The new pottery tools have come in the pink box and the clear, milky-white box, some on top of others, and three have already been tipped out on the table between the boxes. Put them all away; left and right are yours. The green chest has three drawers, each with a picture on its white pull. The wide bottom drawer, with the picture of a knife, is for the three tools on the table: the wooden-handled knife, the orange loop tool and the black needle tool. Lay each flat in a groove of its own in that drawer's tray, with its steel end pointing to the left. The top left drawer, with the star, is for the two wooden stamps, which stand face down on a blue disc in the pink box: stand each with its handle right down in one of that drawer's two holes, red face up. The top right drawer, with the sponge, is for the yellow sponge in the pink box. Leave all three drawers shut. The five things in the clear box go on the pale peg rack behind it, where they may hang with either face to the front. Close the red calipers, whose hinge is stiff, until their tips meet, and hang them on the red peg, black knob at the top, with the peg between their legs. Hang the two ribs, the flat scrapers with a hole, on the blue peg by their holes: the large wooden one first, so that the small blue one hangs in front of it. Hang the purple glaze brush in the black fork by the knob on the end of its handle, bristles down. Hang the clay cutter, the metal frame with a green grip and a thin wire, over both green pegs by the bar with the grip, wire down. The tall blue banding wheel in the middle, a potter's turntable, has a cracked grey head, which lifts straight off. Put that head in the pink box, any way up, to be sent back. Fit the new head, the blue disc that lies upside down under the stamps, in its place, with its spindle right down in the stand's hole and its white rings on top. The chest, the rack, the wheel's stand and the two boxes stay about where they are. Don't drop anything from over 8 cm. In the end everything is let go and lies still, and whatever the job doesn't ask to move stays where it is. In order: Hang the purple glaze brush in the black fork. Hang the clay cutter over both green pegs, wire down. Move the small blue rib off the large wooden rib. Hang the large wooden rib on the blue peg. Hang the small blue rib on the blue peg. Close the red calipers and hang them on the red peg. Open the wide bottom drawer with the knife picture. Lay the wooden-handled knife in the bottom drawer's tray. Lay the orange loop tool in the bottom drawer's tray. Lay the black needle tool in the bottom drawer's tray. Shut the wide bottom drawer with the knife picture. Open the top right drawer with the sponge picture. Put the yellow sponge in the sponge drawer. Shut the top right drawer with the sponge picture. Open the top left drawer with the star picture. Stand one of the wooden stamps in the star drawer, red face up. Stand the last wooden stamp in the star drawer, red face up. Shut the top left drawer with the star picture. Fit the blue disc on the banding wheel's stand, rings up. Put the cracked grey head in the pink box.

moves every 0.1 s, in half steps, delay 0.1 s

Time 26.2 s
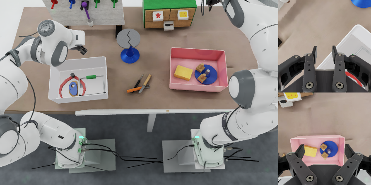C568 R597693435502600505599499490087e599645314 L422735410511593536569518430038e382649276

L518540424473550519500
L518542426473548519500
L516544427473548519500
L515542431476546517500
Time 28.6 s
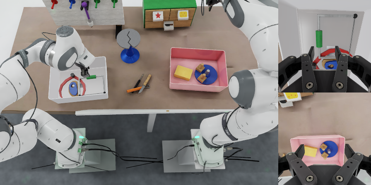C568 R597693435502600505599499490087e599645314 L428752383501600500514499401048e378649280

L497496506
L498496502
hold
hold
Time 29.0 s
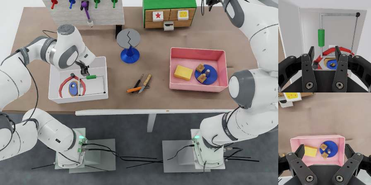C568 R597693435502600505599499490087e599645314 L427751385500600499514499401048e379648281

hold
hold
hold
hold
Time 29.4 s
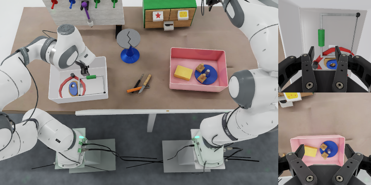C568 R597693435502600505599499490087e599645314 L427751385500600499514499401048e379648281

hold
L501500496
L501500496
L501500496
L501500496
L501500496
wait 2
L500506498
L500512500
L500516502
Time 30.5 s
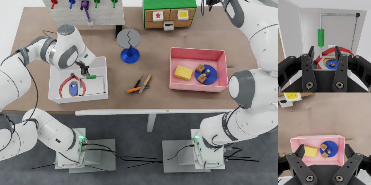C568 R597693435502600505599499490087e599645314 L427751384500600499515499401048e379648281

L499518506
L501522508
L500524512
L500526514
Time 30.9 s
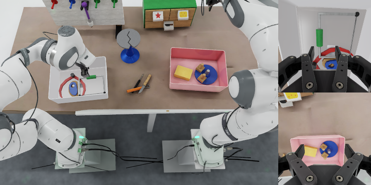C568 R597693435502600505599499490087e599645314 L427753383500600499514499401048e379648281

L500528516
L500528518
L499530520
L499532520
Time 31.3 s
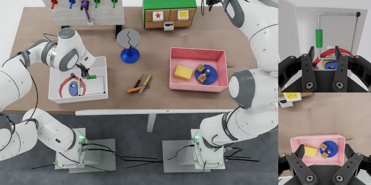C568 R597693435502600505599499490087e599645314 L427755383500600499514499401048e378648281

L499532522
L499534522
L499534524
L499534524
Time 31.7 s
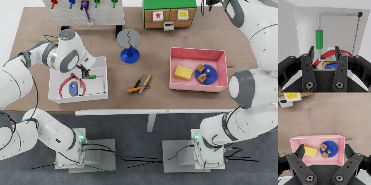C568 R597693435502600505599499490087e599645314 L427758383501600500515500401048e379648282

L499534524
L499536522
L497536522
L497536522
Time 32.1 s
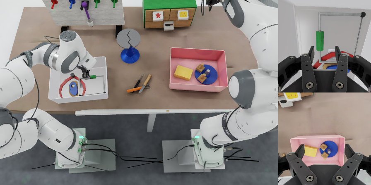C568 R597693435502600505599499490087e599645314 L427760384501600500515500401048e380647284

L497534522
L497534524
L497534524
L497536522
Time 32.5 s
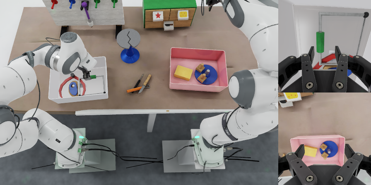C568 R597693435502600505599499490087e599645314 L427764384501600500516500401048e381647286

L497536522
L497536520
L497536520
L497536520
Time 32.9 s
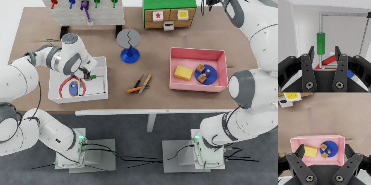C568 R597693435502600505599499490087e599645314 L427766385500600500516500401048e382646288

L497536520
L497536520
L495536520
L496536518
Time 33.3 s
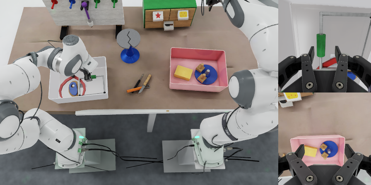C568 R597693435502600505599499490087e599645314 L427769385500600500516500401048e384646290

L498536518
L498536518
L498536518
L498538518
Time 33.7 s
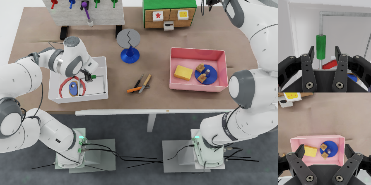C568 R597693435502600505599499490087e599645314 L426772385500600500516500401048e385646291

L498534518
L498534516
L498534516
L498534516
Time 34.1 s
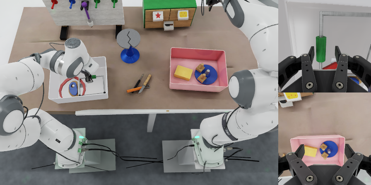C568 R597693435502600505599499490087e599645314 L427774385500600500516500401048e386645293

L496534516
L496534518
L496534518
L498530518
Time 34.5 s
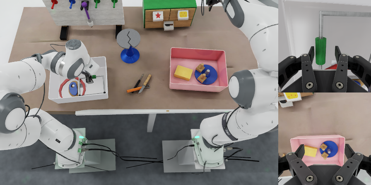C568 R597693435502600505599499490087e599645314 L426776385500600500516500401048e387645295

L498526516
L498520516
L498520516
L498520516
L498520516
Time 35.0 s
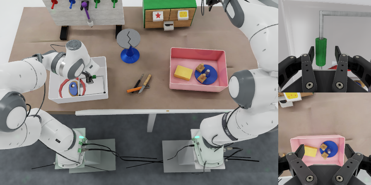C568 R597693435502600505599499490087e599645314 L426777385500600500516500401048e387645295

L498520514
L500500500
hold
hold
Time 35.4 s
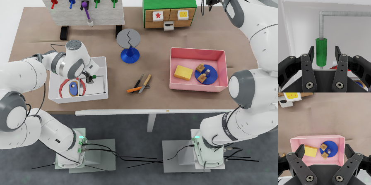C568 R597693435502600505599499490087e599645314 L427777386500600500515500401049e387645296

hold
L500498502
L499496506
L497494508
L497494510
L496492514
L496490516
L496490514
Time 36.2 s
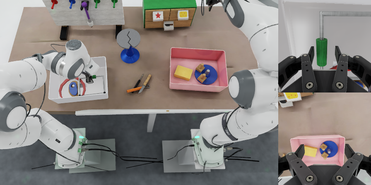C568 R597693435502600505599499490087e599645314 L427777386500600501514501401049e387645296

L494494511
L495496509
L495496507
L495496507498498502460
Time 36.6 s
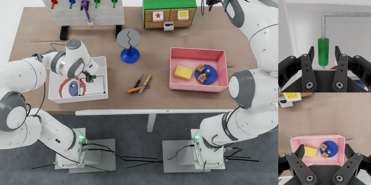C568 R597693435502600505599499490087e599645314 L427777387500600501514501401049e387645296

L495496505498498500460
L497498504498500500460
L500500502498500500470
L500500500498500500478
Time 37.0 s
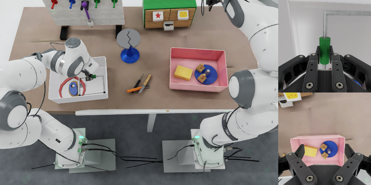C568 R597693435502600505599499490087e599645314 L426776388500600500514500401022e388645296

L502500500500500500478
L502500500500500500478
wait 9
L494454503
L489406507
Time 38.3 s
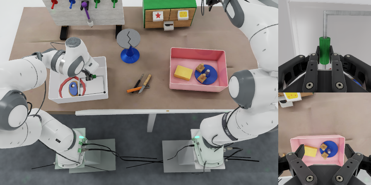C568 R597693435502600505599499490087e599645314 L426776388500600499514499401022e388645296

L485362510
L481332510
L483324510510502497490
L484328512516502498490
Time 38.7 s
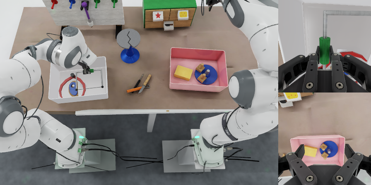C568 R597693435502600505599499490087e599645314 L425760391499600498515498401022e385646291

L493336523528502500490
L500344534538504503490
L500348546548504506490
L499350550553502509490
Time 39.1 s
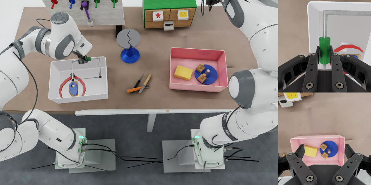C568 R597693435502600505599499490087e599645314 L427736396501599510512510401022e381648280

L499352556557500510490
L502352561559498508490
L507364570560498506490
L512374578560498506490
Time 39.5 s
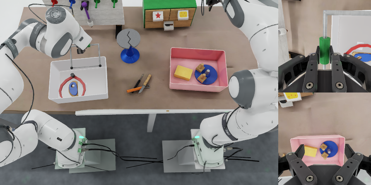C568 R597693435502600505599499490087e599645314 L430715405500594535509535407022e380650274

L518400581554498505490
L522422582550498507490
L524442578544498506490
L529458585540498505490
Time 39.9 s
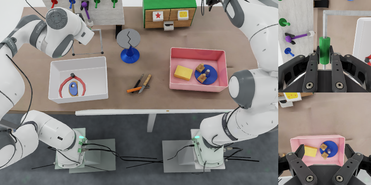C568 R597693435502600505599499490087e599645314 L434701416499582557506557418022e382650272

L534470591540498503490
L540474598540498503490
L529482574530498502490
L531488575530498502490
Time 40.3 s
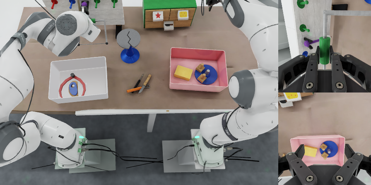C568 R597693435502600505599499490087e599645314 L440697428498571571505571429022e388648277

L532488579532500502490
L535488587538500503490
L536502592538502501490
L538516594538502501490
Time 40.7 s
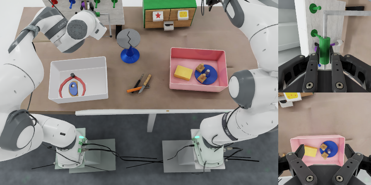C568 R597693435502600505599499490087e599645314 L444697439497559580503580441022e396646285

L537522590536504499490
L529516568527504497490
L527512558523504497490
L522506547520506499490
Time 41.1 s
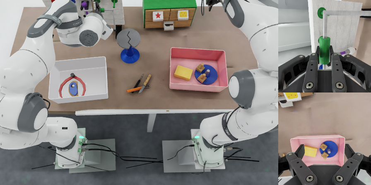C568 R597693435502600505599499490087e599645314 L448703452496546589502589454022e403645297

L519506541520506499490
L515506536518504498490
L510504532516502500490
L508500527514502500490
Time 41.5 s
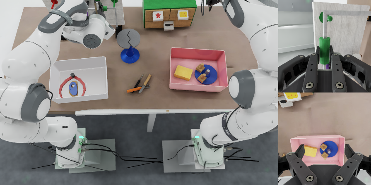C568 R597693435502600505599499490087e599645314 L450706456498540592501592460022e404645304

L509498523514502500490
L508496519514502500490
L508498517514502500490
L510498517512502500490
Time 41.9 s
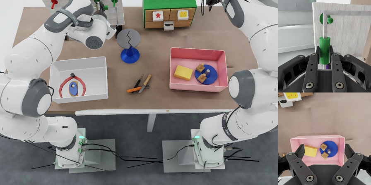C568 R597693435502600505599499490087e599645314 L451707460497536593501593464022e404646308

L508496513510504499490
L507492509508504499490
L505488505508504499490
L506486503508502501490
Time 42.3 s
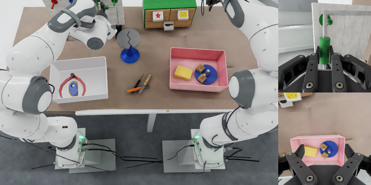C568 R597693435502600505599499490087e599645314 L451709462498534594501594466022e404646310

L504486501508502501490
L504488501506502501490
L504490499506502501490
L504492499
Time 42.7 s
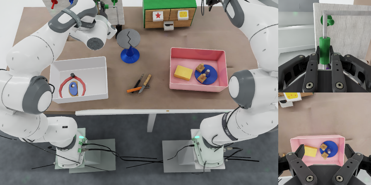C568 R597693435502600505599499490087e599645314 L451708462498532595501595468022e404646310

L503496496
L501498496
hold
L494500497
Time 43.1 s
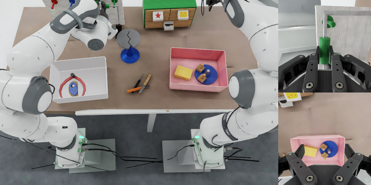C568 R597693435502600505599499490087e599645314 L453707462498531595500595469022e404646310

L494500497
L496500497
hold
hold
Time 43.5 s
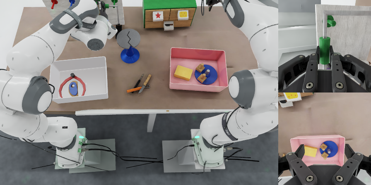C568 R597693435502600505599499490087e599645314 L452707462498531595500595469022e404646310

hold
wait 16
L502504518
L502506534
L503510551
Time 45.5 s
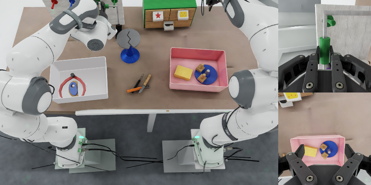C568 R597693435502600505599499490087e599645314 L452707462498531595500595469022e404646310

L508512562
L512514562
L512520562
L513522558
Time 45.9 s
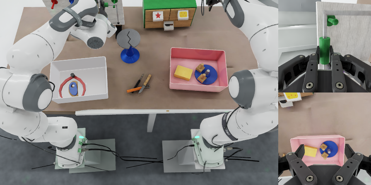C568 R597693435502600505599499490087e599645314 L451707465498531595501595469022e404646313

L511522554
L510516546
L511516542
L511516540
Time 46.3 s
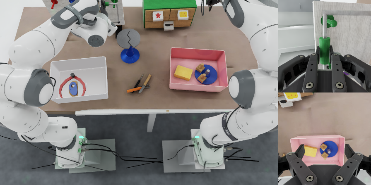C568 R597693435502600505599499490087e599645314 L451710469498531595500595469022e403647317

L509518540
L511518540
L511516538
L512512534
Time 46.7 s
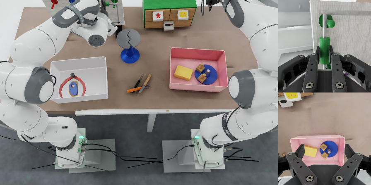C568 R597693435502600505599499490087e599645314 L451711470498531595499595469022e403648319

L512508532
L510508528
L510508528
L510508528
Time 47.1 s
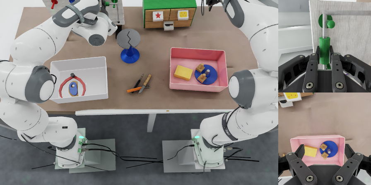C568 R597693435502600505599499490087e599645314 L451712471498531595499595469022e403648320

L511508526
L510506517
L509504509
L506502501
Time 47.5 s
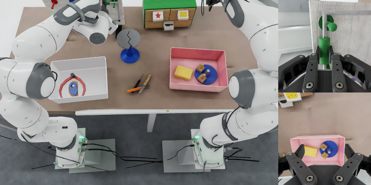C568 R597693435502600505599499490087e599645314 L452713474498531595500595469022e403649323

L503500496
L499500494
L499500494
L497500494
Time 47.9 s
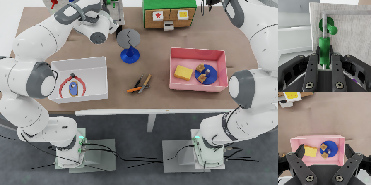C568 R597693435502600505599499490087e599645314 L453713475498531595500595469022e403650324

L497500494
L497500494
L497500494
L497500494
L497500494
L497500494
L497500494
L497500494
L497500494
L497500494
L497500496
L496502497
hold
L498502502500500498520
